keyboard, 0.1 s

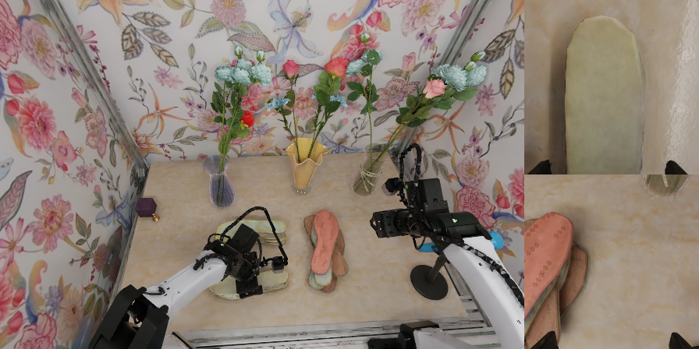R 337 663 387, -9 83 54, 99 0 16, 72. L -31 822 278, 38 92 5, 16 -1 -99, 73. Camera 883, -2 76 65, 100 2 0

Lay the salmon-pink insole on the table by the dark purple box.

R> x1 L> d4 r13 w2 q2 j1
